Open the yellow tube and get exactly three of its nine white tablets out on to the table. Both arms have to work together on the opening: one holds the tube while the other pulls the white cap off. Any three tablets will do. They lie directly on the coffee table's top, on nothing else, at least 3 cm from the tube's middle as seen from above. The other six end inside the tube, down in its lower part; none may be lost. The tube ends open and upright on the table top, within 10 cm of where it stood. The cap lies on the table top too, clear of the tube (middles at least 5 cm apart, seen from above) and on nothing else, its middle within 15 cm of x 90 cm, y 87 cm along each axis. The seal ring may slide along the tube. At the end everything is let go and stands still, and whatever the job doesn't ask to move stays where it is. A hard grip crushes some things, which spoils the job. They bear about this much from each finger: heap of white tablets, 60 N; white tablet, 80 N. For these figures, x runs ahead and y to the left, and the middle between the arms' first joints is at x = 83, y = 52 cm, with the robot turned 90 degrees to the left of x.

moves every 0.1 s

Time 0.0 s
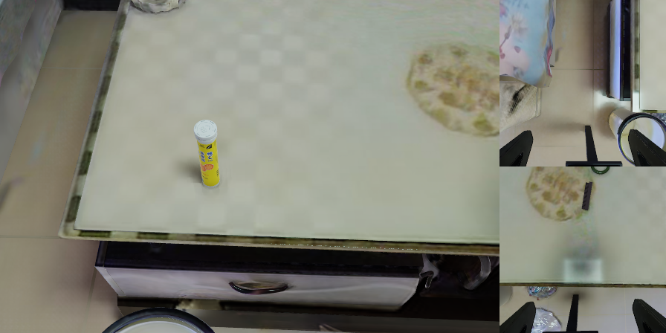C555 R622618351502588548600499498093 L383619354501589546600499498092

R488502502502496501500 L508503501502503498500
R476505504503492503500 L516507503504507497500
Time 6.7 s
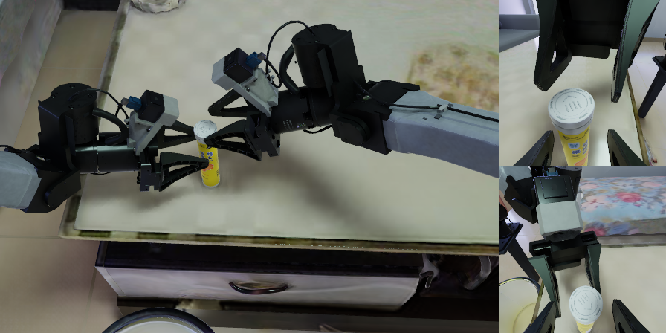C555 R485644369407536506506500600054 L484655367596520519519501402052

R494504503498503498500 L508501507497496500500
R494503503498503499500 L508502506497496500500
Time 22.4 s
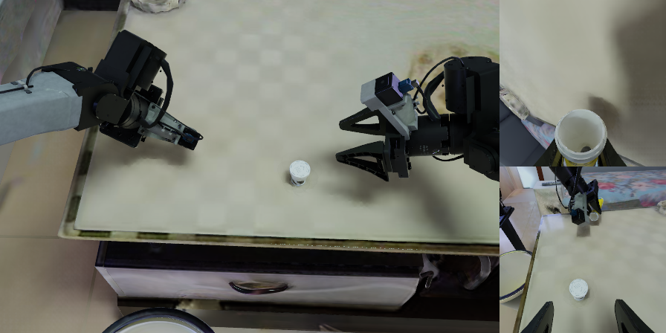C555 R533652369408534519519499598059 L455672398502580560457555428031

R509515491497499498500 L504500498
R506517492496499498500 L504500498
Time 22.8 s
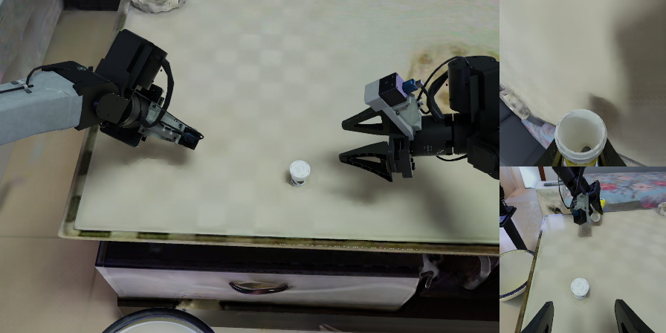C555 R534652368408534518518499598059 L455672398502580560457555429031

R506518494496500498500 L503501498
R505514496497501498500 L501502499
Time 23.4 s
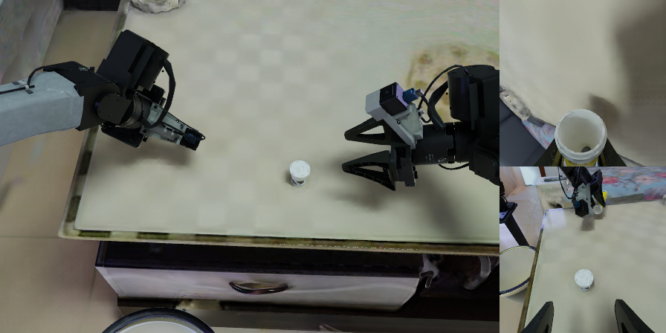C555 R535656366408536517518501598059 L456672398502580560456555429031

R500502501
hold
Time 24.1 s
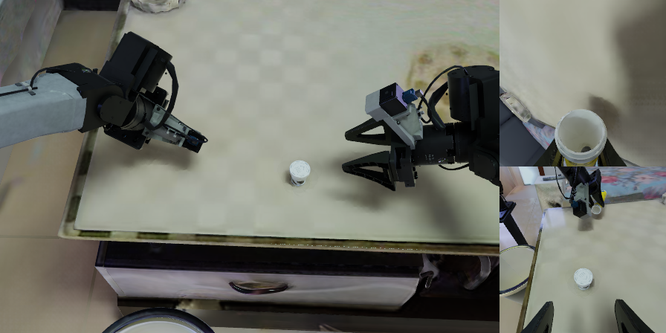C555 R536656366409537517519501598059 L458672397504580560455555430031

L547500469500513500490
L510500492500503500490
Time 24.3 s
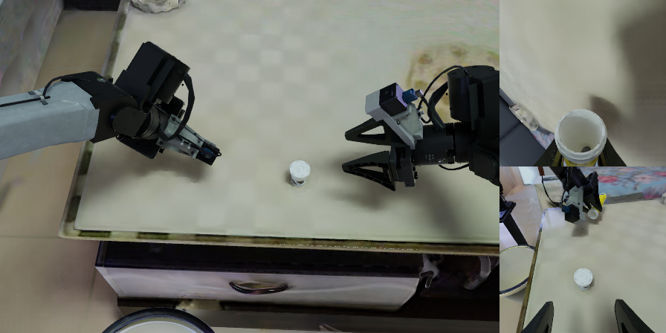C555 R536656367409537517519501598059 L466672392508580559450555433031

L465500521500491500490
L453500529501488500490
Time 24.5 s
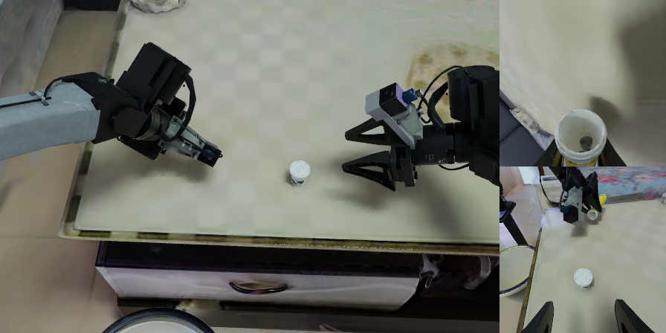C555 R536656367409537517519501598059 L462672394506580559453555431031

L465500521501491501490
L488500506501497501490
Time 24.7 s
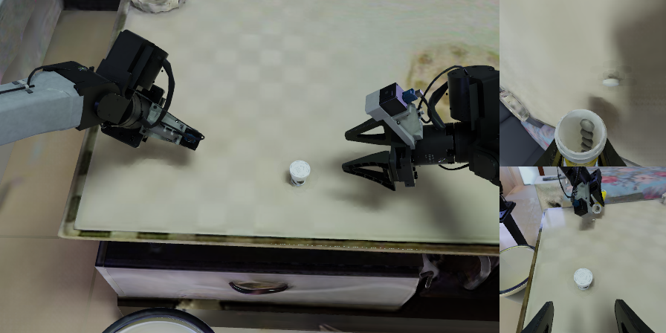C555 R536656367409537517519501598059 L456672398503580560457555428031

hold
hold
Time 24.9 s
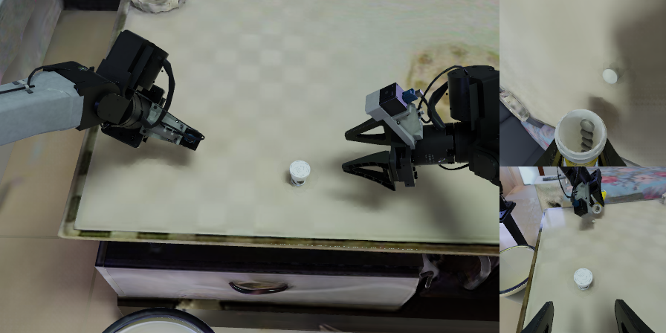C555 R536656367409537517519501598059 L456672398503580560456555428031

hold
hold
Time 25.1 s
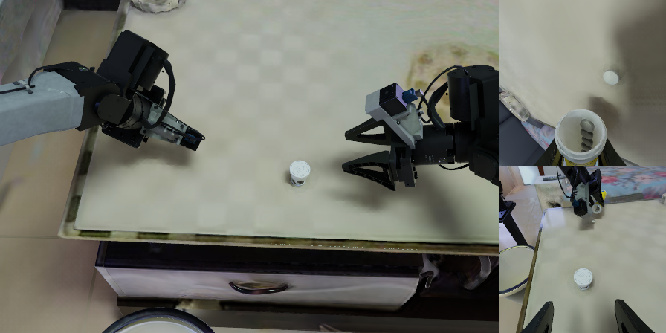C555 R536656367409537517519501598059 L456672398503580560456555429031

hold
hold
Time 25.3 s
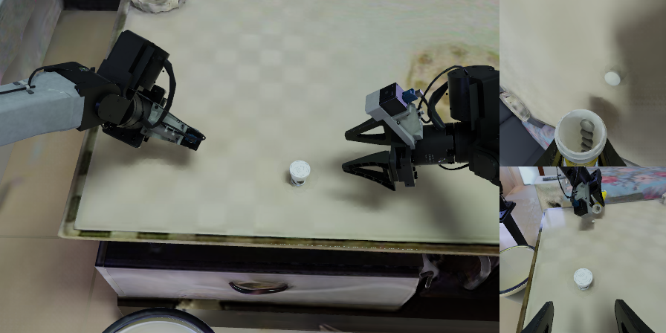C555 R536656367409537517519501598059 L456672398503580560456555429031

L498501499
L498501499
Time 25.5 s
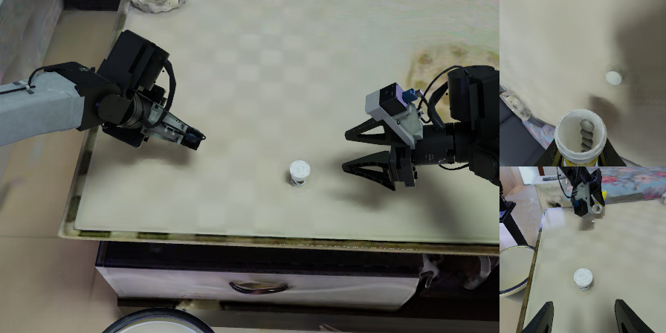C555 R536656367409537517519501598059 L456672398503580560456555429031

L498501499
L498501499
L506501498499502500490
L513501498499503500490
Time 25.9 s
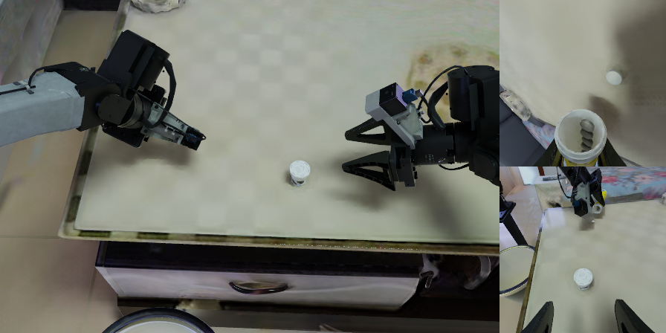C555 R536656367409537517519501598059 L456672398503580560456555429031

L529501492499507500490
L542501488499510500490
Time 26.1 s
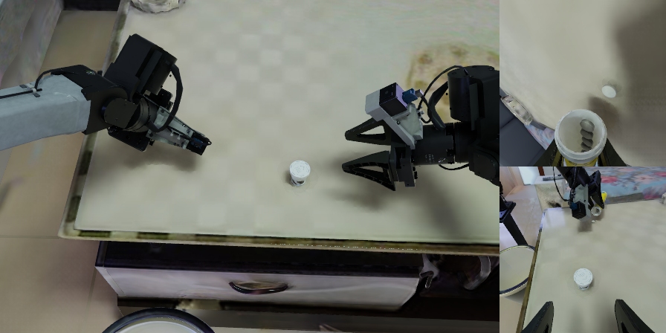C555 R536656367409537517519501598059 L461673396505580560453555430031

L515499504500503500490
L480496523501494499490
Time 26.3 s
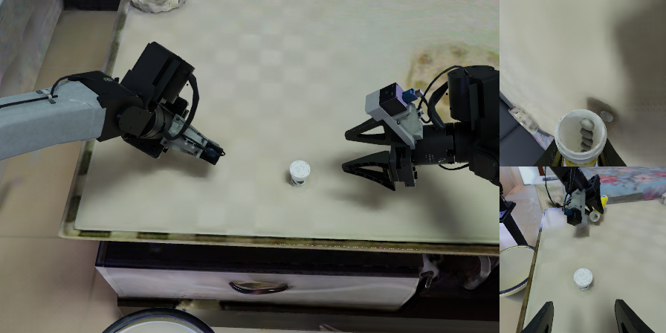C555 R536656367409537517519501598059 L465673395506580559451554432031

L471495526501492499490
L478495521501494499490
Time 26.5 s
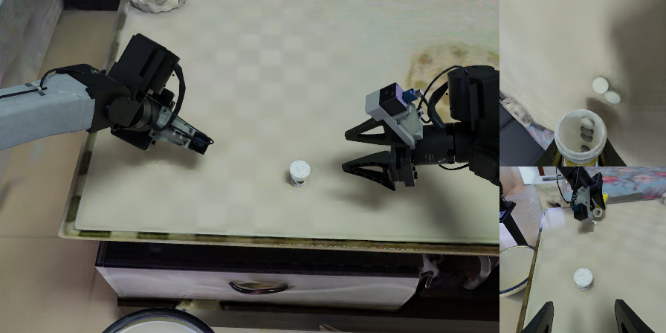C555 R536656367409537517519501598059 L458673399503580559455554429031

L494495512
L502495507
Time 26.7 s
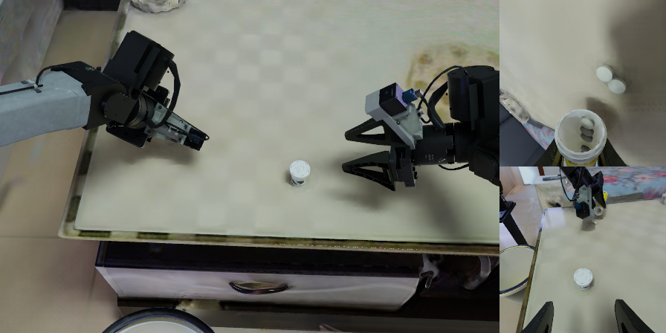C555 R536656367409537517519501598059 L457673399502580560456554428031

L503495506
L503495506
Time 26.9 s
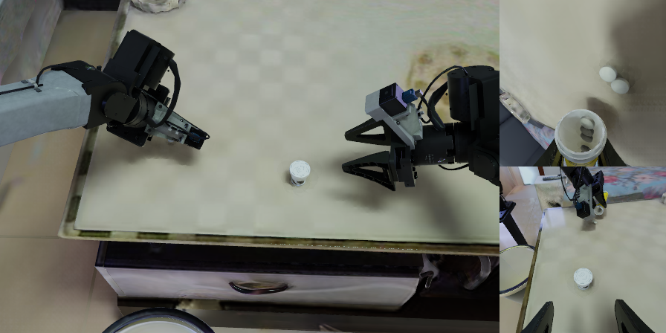C555 R536656367409537517519501598059 L457673400502580560456555429031

L502496505
L500498503
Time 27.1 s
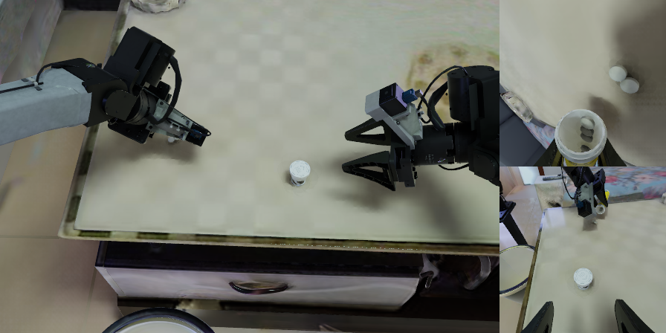C555 R536656367409537517519501598059 L458672401503579561456556429031

hold
hold
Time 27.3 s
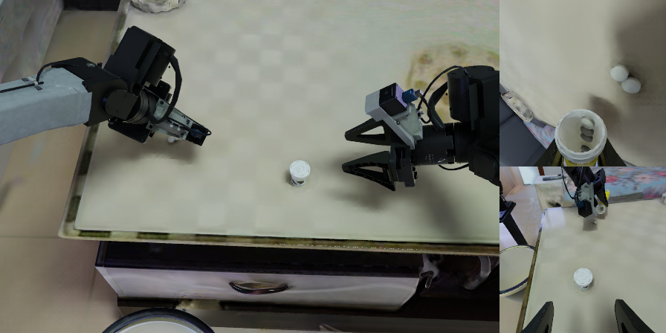C555 R536656367409537517519501598059 L458672401503579561456556429031

hold
hold
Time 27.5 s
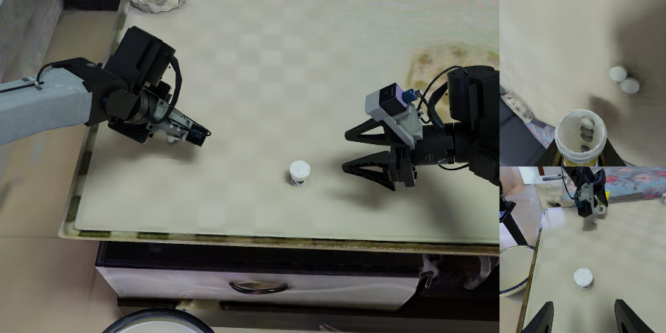C555 R536656367409537517519501598059 L458672401503580561456555429031

hold
hold
L508500501499501500490
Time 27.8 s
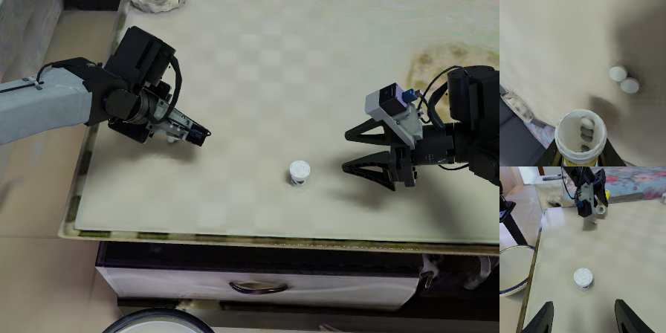C555 R536656367409537517519501598059 L458672401503580560456555429031

L515500502499503500490
L529500498500505500490
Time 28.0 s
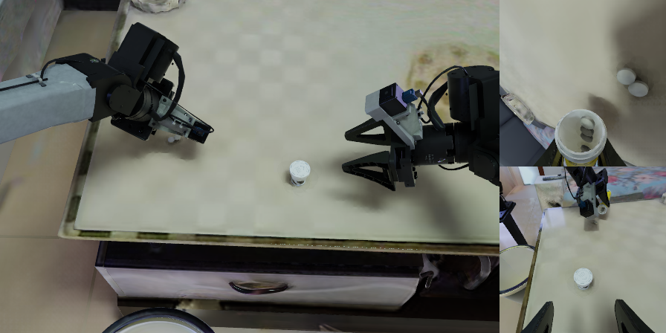C555 R536656367409537517519501598059 L459672402503580560455555429031

L539501491500508500490
L516501500500503500490
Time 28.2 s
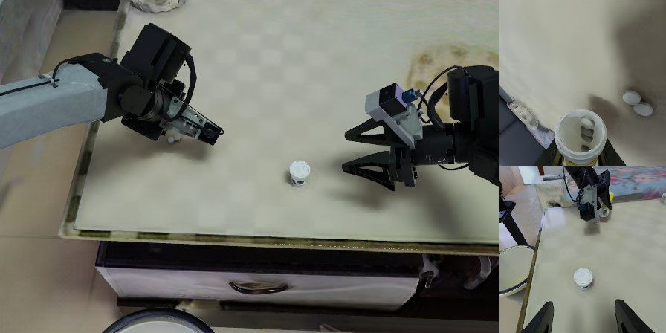C555 R536656367409537517519501598059 L465672401505580560453555431031

L484501513500496500490
L474500516500494500490
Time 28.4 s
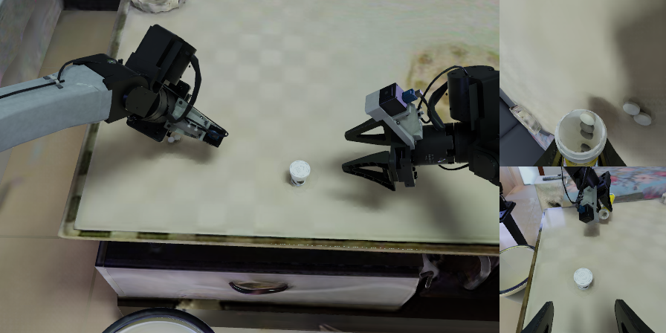C555 R536656367409537517519501598059 L464672402505580559453554430031

L479499513501495500490
L493499504
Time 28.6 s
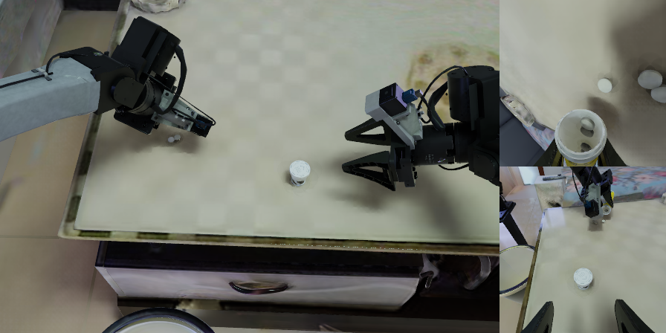C555 R536656367409537517519501598059 L459672405503580559456554429031

hold
L502500499
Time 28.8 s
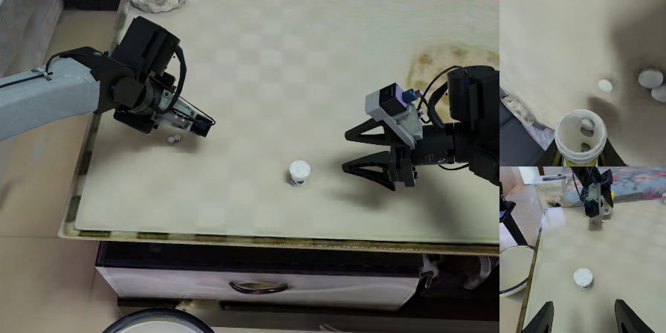C555 R536656367409537517519501598059 L459672405503580559456555429031

L502499499
L502500499
L502500498
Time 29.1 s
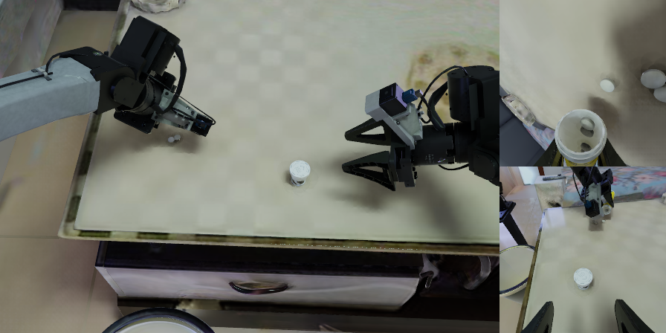C555 R536656367409537517519501598059 L460672405503580560456555429031

L501500498
L500501498
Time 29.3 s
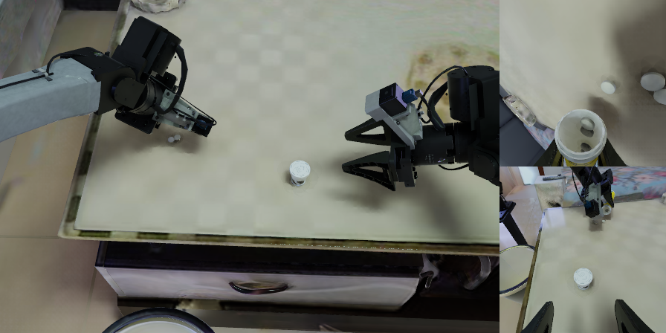C555 R536656367409537517519501598059 L460672405504580560456555429031

L499501498
L499501499
L498501498
L498501498
L499497497497499497490
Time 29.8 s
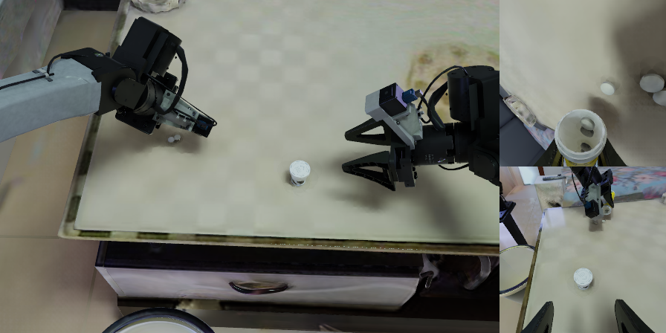C555 R536656367409537517519501598059 L460672405504580560456555429031

L501491496496499493490
L504481494493498485490
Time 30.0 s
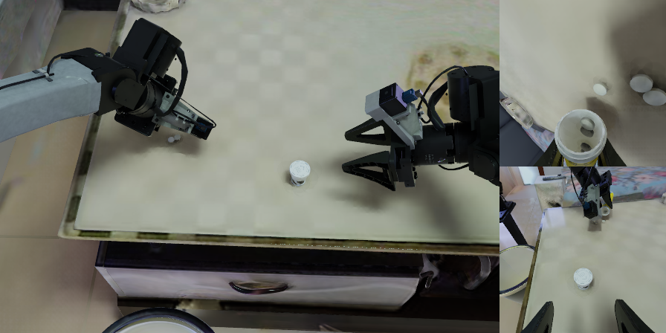C555 R536656367409537517519501598059 L460673403504582557456553427031

L507470494491497478490
L511458494491497472490
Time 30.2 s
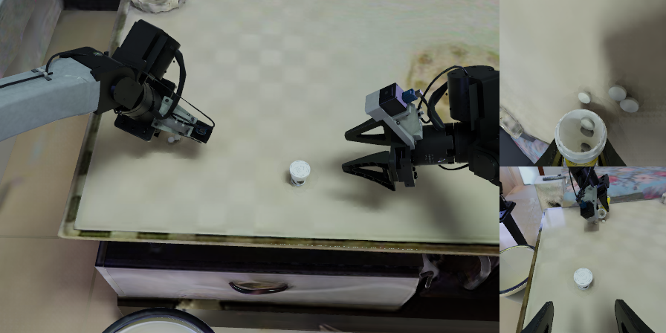C555 R536656367409537517519501598059 L460675401507585552458549424031

L512445499493496468490
L515439497494496466490
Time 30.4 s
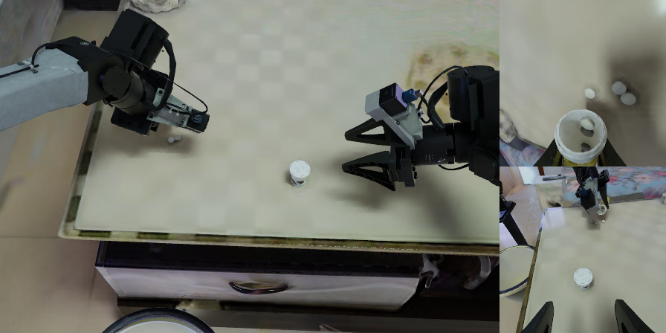C555 R536656367409537517519501598059 L461672400515587547465549420031

L518440493493496466490
L519446488491497467490
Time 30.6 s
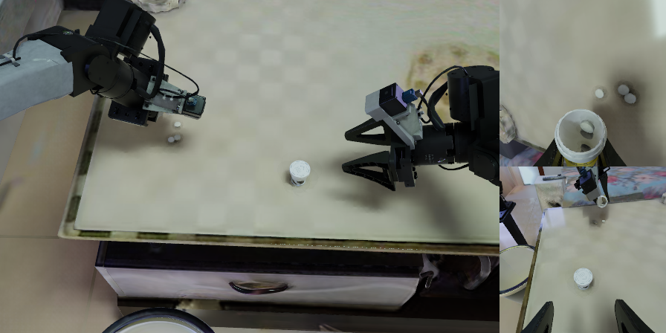C555 R536656367409537517519501598059 L463666398529585543476550417031

L520450485490497468490
L519453483489497468490
